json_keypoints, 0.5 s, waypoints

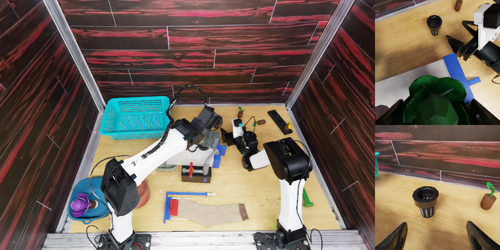R 510 -161 77, 93 33 -17, 33 -94 -1, 75. L 364 -18 211, 56 -25 -79, -41 -91 1, 85. Camera -117 52 882, 63 0 -78, -1 -100 -1
{"right": {"points": [398.3, -200.1, 97.0, 494.3, -116.1, 77.3, 525.6, -205.7, 76.4]}, "left": {"points": [297.5, 12.1, 306.0, 342.7, -66.3, 211.4, 385.7, 29.5, 210.7]}}

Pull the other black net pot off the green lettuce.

{"right": {"points": [282.9, -230.8, 186.1, 356.1, -124.4, 181.4, 408.8, -204.2, 174.3]}, "left": {"points": [289.6, 20.8, 365.0, 337.9, -34.2, 264.7, 364.5, 23.7, 266.0]}}
